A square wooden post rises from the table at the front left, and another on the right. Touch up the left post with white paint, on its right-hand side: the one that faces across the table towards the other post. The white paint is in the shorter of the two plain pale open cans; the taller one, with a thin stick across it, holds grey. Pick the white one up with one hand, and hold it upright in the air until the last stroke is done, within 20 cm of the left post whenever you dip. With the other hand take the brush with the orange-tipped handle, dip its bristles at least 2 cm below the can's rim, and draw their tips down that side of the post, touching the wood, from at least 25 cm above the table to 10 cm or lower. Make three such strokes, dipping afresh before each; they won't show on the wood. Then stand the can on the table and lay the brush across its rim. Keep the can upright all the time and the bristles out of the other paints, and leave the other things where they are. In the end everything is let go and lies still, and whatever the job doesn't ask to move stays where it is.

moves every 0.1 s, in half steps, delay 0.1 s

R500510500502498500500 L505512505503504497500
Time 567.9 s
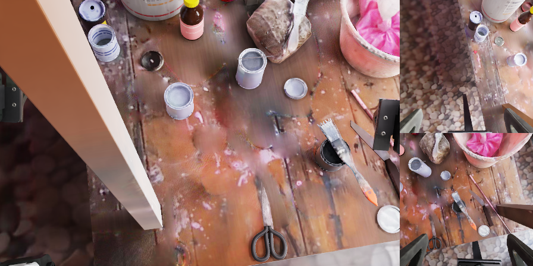C572 R573663314502588548600501494094 L422662325504587549600499492094

R498522500502494500500 L510522508505508495500
R498544500506488499500 L523544517512520491500
R496550501512482499500 L535552527521530485500
R497530503516484500500 L535534525525528486500
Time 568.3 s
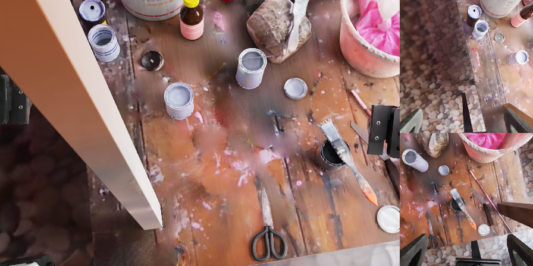C572 R573671313501590544600500497094 L424669326508588546599497489094

R494526512523482501490 L537528535531532485500
R494530518525480500490 L542528541537536483500
R495532515520482499494 L539528534533532484500
R494532518520480499493 L543530535535536482500
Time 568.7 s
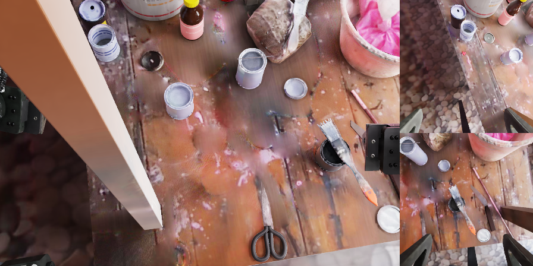C572 R573680312499588547600499505085 L428680328521584550597490476094

R492532520524478498493 L546528541539538481500
R493526516522480499500 L541520534535534484500
R493528516522478499493 L547522534537536481500
R492528520525476500493 L550522538541540480500
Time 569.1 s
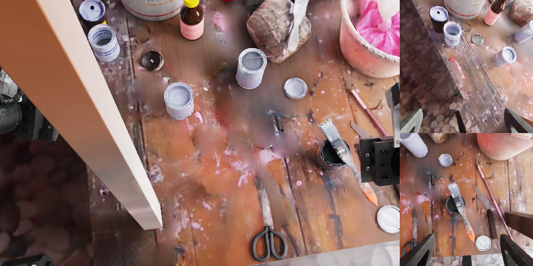C572 R572689312495586550599498513077 L434690332535577553591485462094

R494522518521480501500 L544516529535534484500
R493524516521478501492 L546522530535538482500
R490524521525476500493 L551526535538540479500
R491518516523480501500 L543526527528534481500
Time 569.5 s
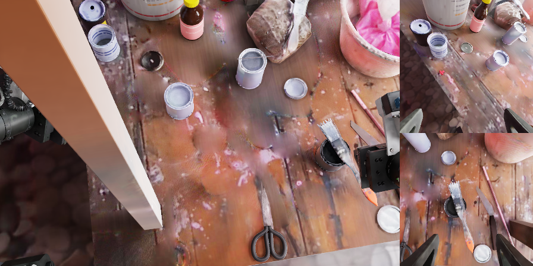C572 R572698312491584553598497522066 L439696335548567556584484448094

R491520516522478499493 L551530523530538481500
R490520521525476500493 L557524526538542479500
R494512518522480499500 L550518519533536482500
R493516516522478499493 L555526514530538481500
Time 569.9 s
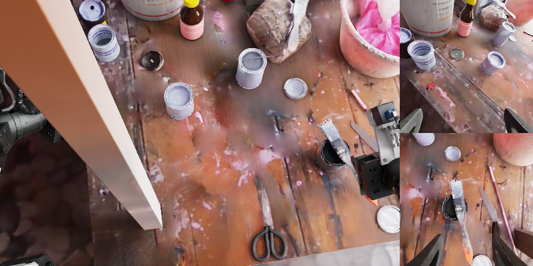C572 R572706312486582555595495530058 L444706338561558554574482436094

R490514521527474500493 L562520518536542477500
R493522516525474500489 L572534516539548474500
R491522514524472498493 L576540511539552473500
R490502519522478499491 L576528509543550472500
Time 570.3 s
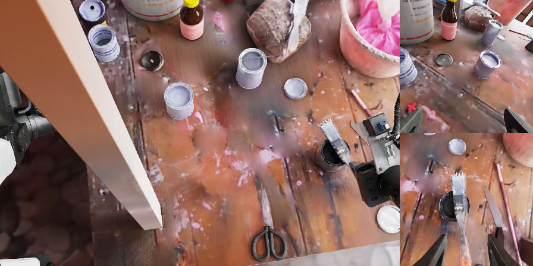C572 R572713312482580557592494539047 L452715341574547548561482423094

R490490521520482499495 L570514508543548474500
R490480521519488502500 L556502503540540476500
R493484516515492503500 L549496499534536480500
R494488510511494502500 L542494496531532483500
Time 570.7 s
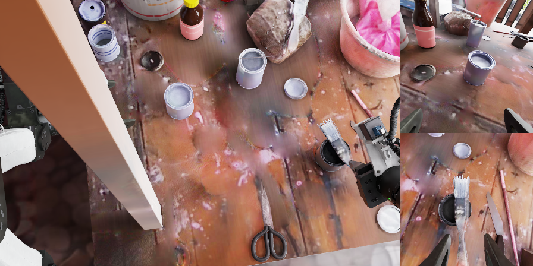C572 R571714313478577560589491545040 L461722343586533538544487411094

R496490507509496502500 L538496495527528483500
R497488507509496502500 L532494497521524485500
R497490505509496502500 L526492498520522487500
R497490505506496501500 L522490497516518488500
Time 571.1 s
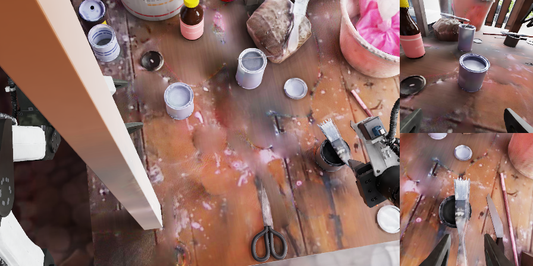C572 R571714314477576561589490545040 L465724343591525532535493407094

R497490503 L522490497514518489500
R499492502 L522494497512518489500
R499494502 L524496497510518489500
R500496502 L518494498508516490500
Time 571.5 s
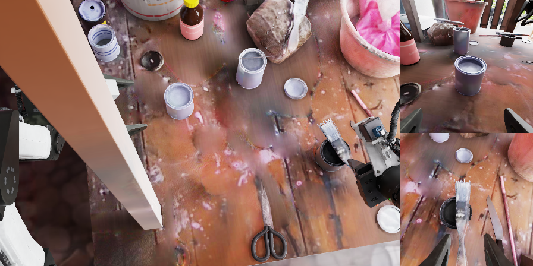C572 R571713314476575562588490547040 L468725343593521529530498405094

L514492497506514490500
L510488498504510493500
L509490496501510494500
L507492494501508494500
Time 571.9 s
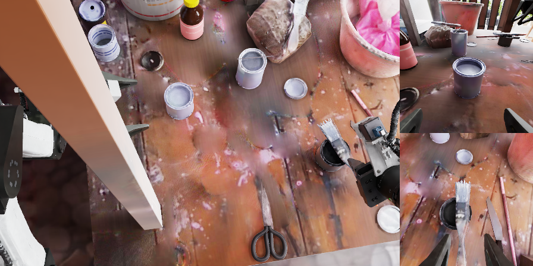C572 R571713314476575562588490547040 L469725343594519527527500404094

L507492494499508494500
L507496494499508494500
L505498497497506497500
L503500497
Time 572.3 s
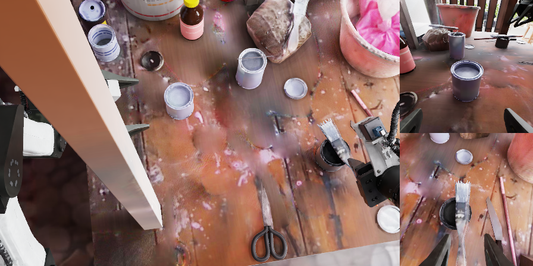C572 R571713314476575562588490547040 L470724343596517524525501403094

hold
L499504496
L500504498
hold
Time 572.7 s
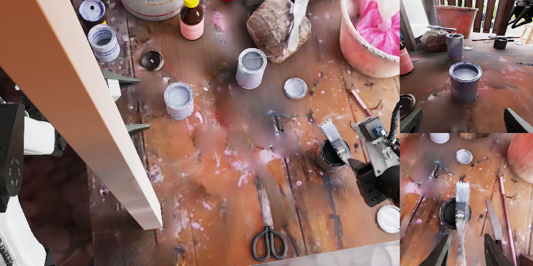C572 R571713314476575562588490547040 L470724342596516523523500403094

hold
hold
hold
hold
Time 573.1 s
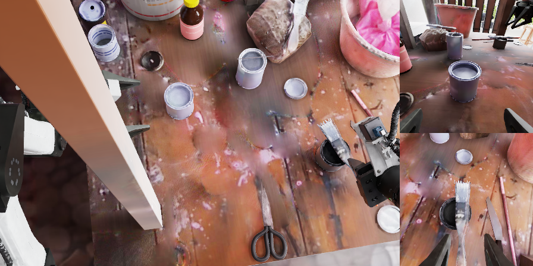C572 R571713314476575562588490547040 L470724342596516523523498403094

hold
R500512500494502499500 L511502504
R500524500490502500500 L524504507
R501550496477502499500 L548510511
R501566494471502499500 L558514519
R501556494475502500500 L544510523504492501500
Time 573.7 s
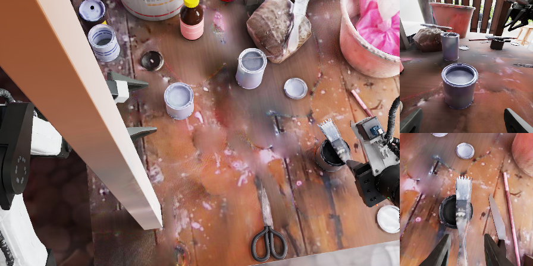C572 R571717314476578557588492547040 L475726341597516519520497402094

R501542494480502501500 L535502529506490501500
R499532496484502500500 L528496532508488500500
R499532496484502500500 L528498532508488500500
R499528496485502499500 L527500529508490500500
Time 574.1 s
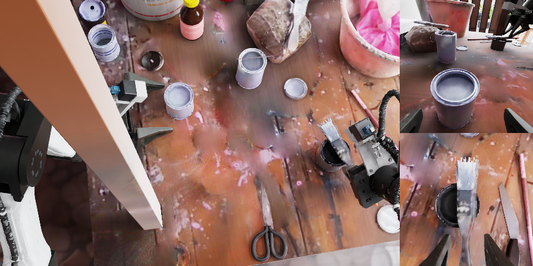C572 R571724312476584548588497548040 L482727342597516519519496402094

R500522498487502499500 L522500526506490501500
R500516498492502500500 L516498525506490501500
R500512500494502499500 L514498524506490501500
R500510500494502499500 L513500522506490501500
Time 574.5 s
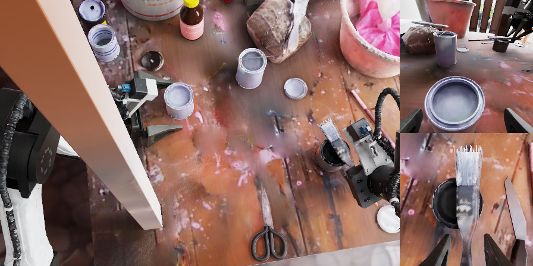C572 R571727312476586545588499548040 L487728343597516519520496402094

R500510498494502499500 L513502522506490501500
R500510500494502499500 L511500520506490501500
R500508500 L505498519506492501500
R500506500 L500496518506492501500
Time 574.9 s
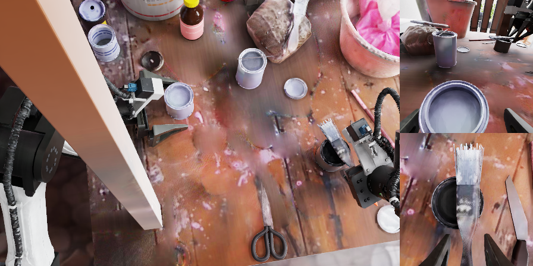C572 R571728312476587544588500548040 L489729344597517519520496402094

R500504500 L498496517506492501500
L497498515506492501500
R501504498 L497498515506492501500
R503504495 L499498513504492501500
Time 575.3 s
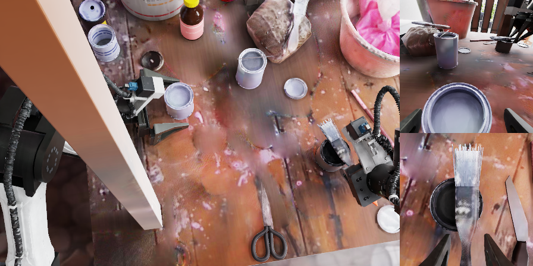C572 R571728312476587543588500548040 L489728345597516520521497402094

R503504495 L498498509504494501500
R503504495 L499498504
R501502496
R501502496
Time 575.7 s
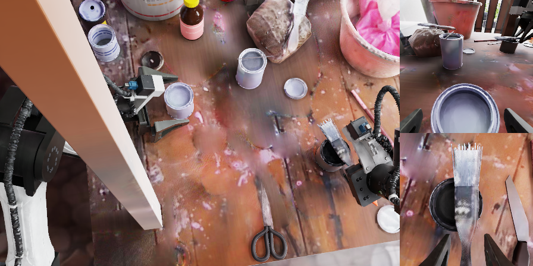C572 R571728312476587543588501547040 L489728347596516524524500403094

R501502496 L501502496
R501502496 L501502496
R501502496 L499502496
R499502496 L499502496
L499502496
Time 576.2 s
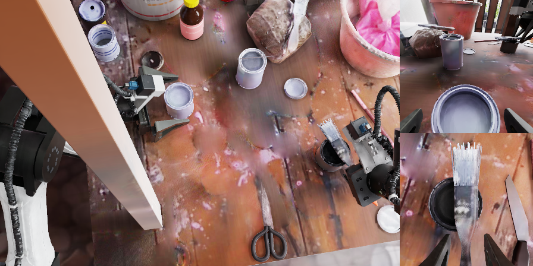C572 R571728312477587543588501547040 L489728347596516524524500403094

L499502496
L499502496
L499502496
L499502496
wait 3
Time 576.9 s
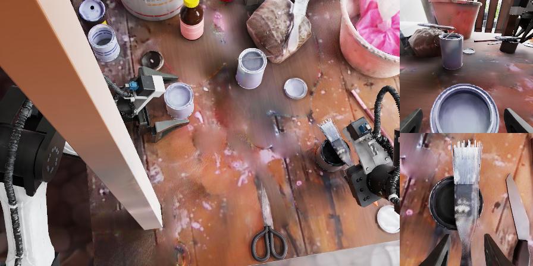C572 R571728312477587542588501547040 L489728346596516524524500403094

hold
R500500500500500500460 L500500500500502500460
R500500500500500500460 L500500500500502500460
R500500500500500500482 L500500500500502500460
R500500500500500500495 L500500500498502499460
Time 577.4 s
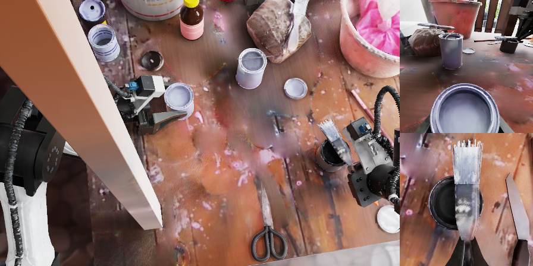C572 R571728312477587542588501547006 L489728346596516524524500403056

R500500500500500500495 L500500500498502499460
R500500500500500500495 L500500500498502500460
R501488504506500501495
R499476506513500501495
R499448513522498499495 L503490497498506499490
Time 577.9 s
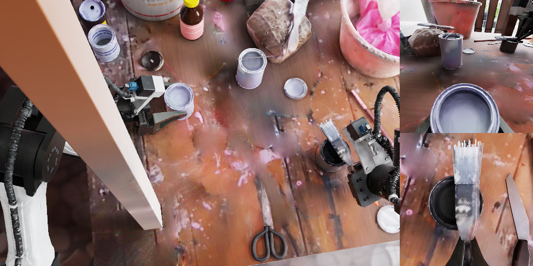C572 R571728312477587543588501547006 L489728346596516524524500403056

R498424519534496496495 L503482495498512500490
R492422520532486486495 L510462483500524500490
R485428524526476478495 L518442473500534500490
R479442525519468467495 L531428456504542499490
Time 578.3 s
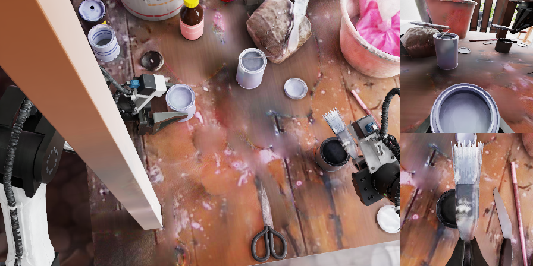C572 R571719314477582553587493548006 L490728345597518517517496402056

R480448527516464461495 L539418446510544498490
R481456523514462456495 L550424431511544495490
R483460523512462454495 L553436420509544496490
R482464521510462453495 L553448418509538494490
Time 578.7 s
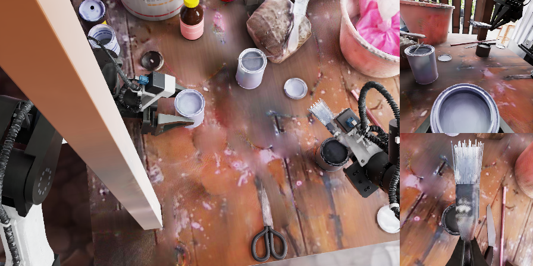C572 R566711318481581556575475561006 L496720338598518497498494400056

R480464521510462453495 L551452420511534493490
R480464521511460452495 L552452422513530493490
R478464520511460452495 L552454422513530493490
R478464520511462452495 L545458428510524491490
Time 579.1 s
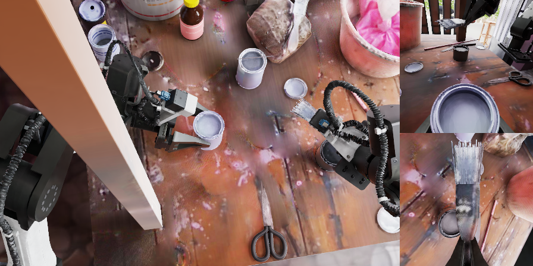C572 R561706320487582556555459572006 L505718325596519481482494402056

R476462520511462452495 L536464436510520491490
R476462520511462452495 L523466456510514491490
R475462518511462452495 L513464476510508491490
R473462517511462450495 L506462490512504491490
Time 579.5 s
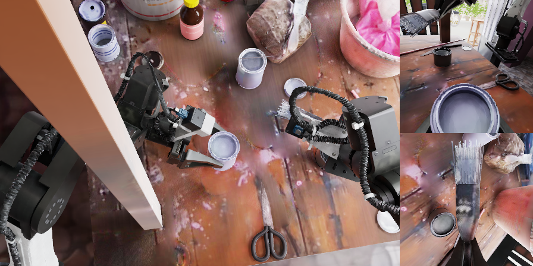C572 R556700322492581558531446579006 L510718316594519471472493404056

R471464515513462450495 L503462495512504491490
R468464514513462450495 L503462495512504491490
R470464513513464452495 L503464495512504491490
R470462513513464452495 L503464495512502491490
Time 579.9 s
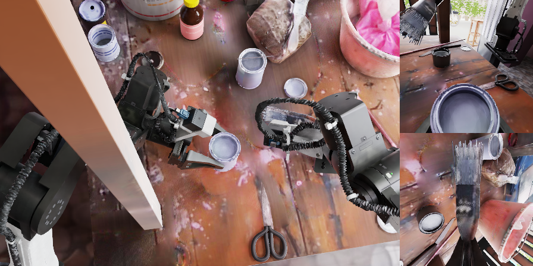C572 R550695324497579561503439579006 L511718316594519471472493404056

R468460512513464452495 L503464495512504491490
R465460510515466449495 L501468496510504491490
R463462509515466449495 L501480498507502494490
R464464506515466449495 L500492498
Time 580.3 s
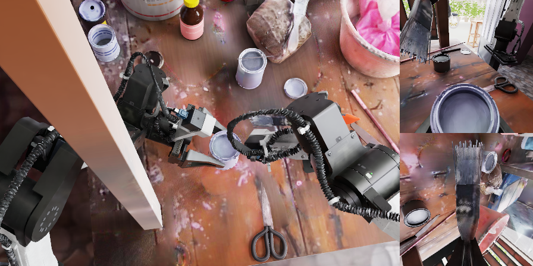C572 R543690325501575566475436573006 L511714316594517471471497404056

R466464504515466449494
R464462502514468447494
R461460501516468447494
R459462499516468447494
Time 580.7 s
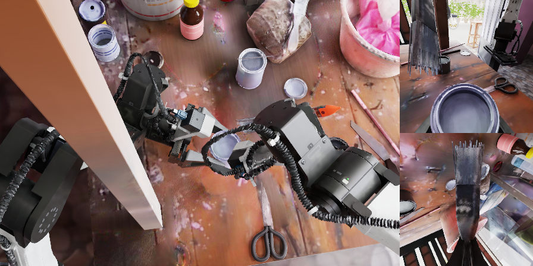C572 R535685324504570571450440562006 L511713315594517471471499404056

R462464495518468446494
R461462493518470446494
R459462491518470446494
R475470498515480459494
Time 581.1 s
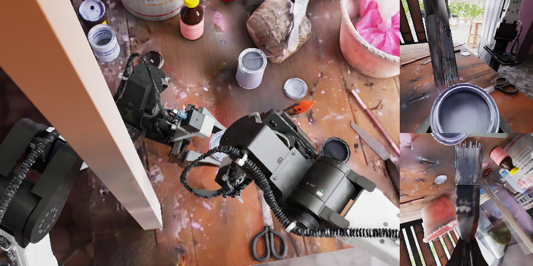C572 R527680322505564577428449547006 L511713315594517471471499404056

R479474497514484462494
R483478498514486464494
R476476495514484464494
R483482496512488471494
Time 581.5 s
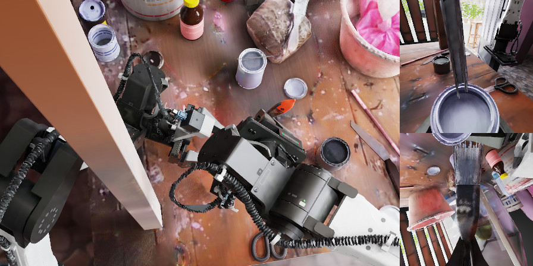C572 R522677320506559581416459536006 L511713315594517471471499404056

R487488499510492473494
R488492501509494475494
R486496501507492476494
R486498501507492476494
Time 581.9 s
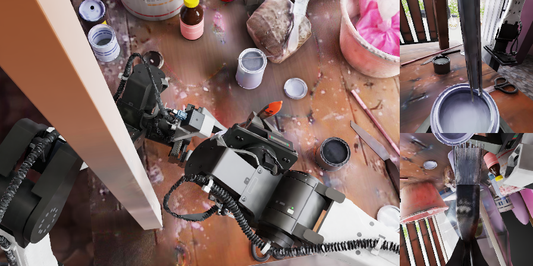C572 R519676319507556583411466530006 L511713315594517471471499404056

R488502503505494478494
R491504504506498480494
R493504506505498485494
R497500505506500488494
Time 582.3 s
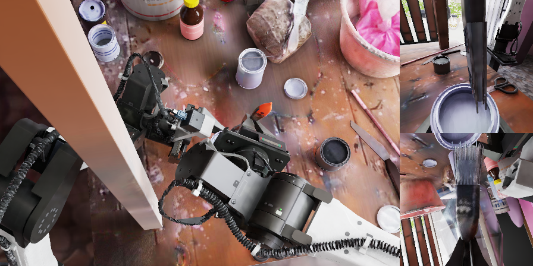C572 R517678319508555583408472527006 L511713315594517471471499404056

R499496504504500491494
R499494504504500491494
R499494504504500491494
R499496504504500491494
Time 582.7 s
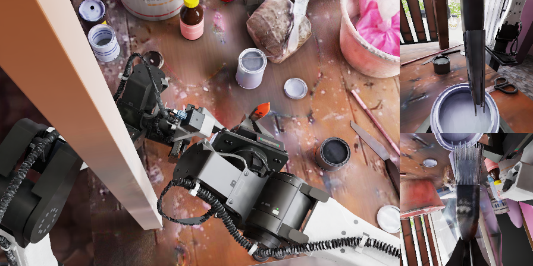C572 R517678319508555583408473527006 L511713315594517471471499404056

R500498502504500493494
R502498501503500493494
hold
hold
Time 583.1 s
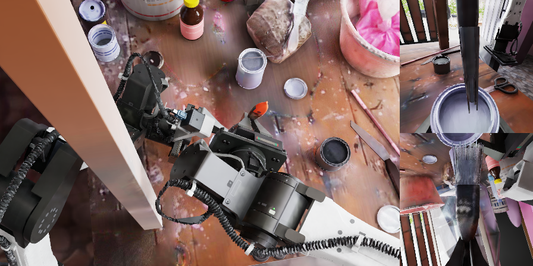C572 R517677320510553584407475527006 L511713315594517471471499404056

hold
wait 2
R495514503498500499494
R491528504495500495494
R487542507493500489494
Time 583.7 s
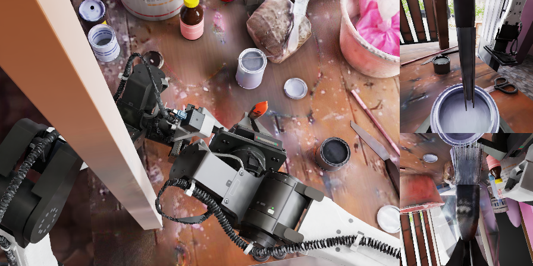C572 R516678320511553584406477527006 L511713315594517471471499404056

R487546507493500489494
R489540507494500491494
R491532506494500493494
R493526504495500495494
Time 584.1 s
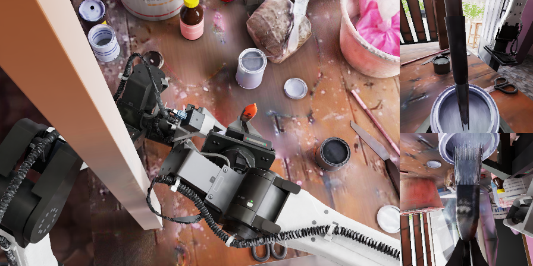C572 R515685321515555582405484527006 L511713315594517471471499404056

R493522504
R495520503495500497494
R497520503
R495520503495500497494
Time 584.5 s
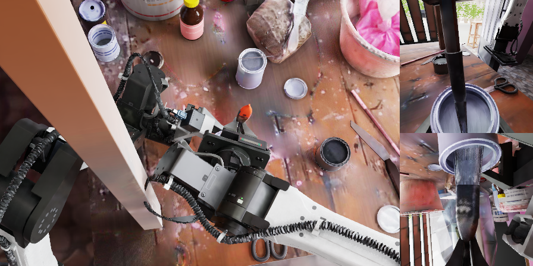C572 R514688321516556581405488528006 L511713315594517471471499404056

R497520503
R497516503
R499512502
R500508502
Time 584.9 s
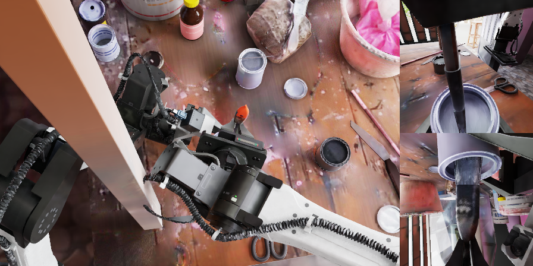C572 R513690322517556581404490528006 L511713315594517471471499404056

R500508502
R500508502
R500508502
R500508500
R498508500
R498508500
R498508499
R498506499
R498506499
R500506500
